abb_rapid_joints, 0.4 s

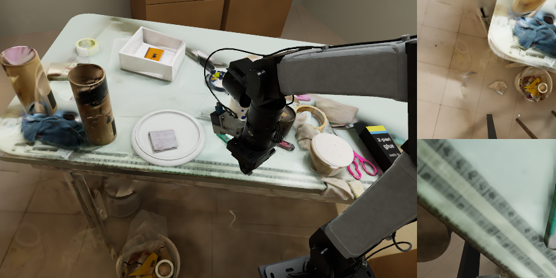R joints 17 89 53 -55 0 -13, 230 -228 47, -4 -1 -100, 50 -86 -1, 13. L joints 12 77 99 -85 7 11, 273 334 315, 47 -2 -88, -2 -100 1, 92. Camera -87 -5 555, 61 -24 -76, -23 -97 11
T_ROB_R: MoveAbsJ [17.0,89.5,52.8,-55.3,-0.3,-13.1], vmax, fine, tool0;
T_ROB_R: g_MoveTo 13.1;
T_ROB_L: MoveAbsJ [11.6,76.5,98.6,-84.7,6.7,10.8], vmax, fine, tool0;
T_ROB_L: g_MoveTo 92.2;

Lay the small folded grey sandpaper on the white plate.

T_ROB_R: MoveAbsJ [17.2,88.1,55.1,-56.4,0.1,-13.0], vmax, fine, tool0;
T_ROB_R: g_MoveTo 9.0;
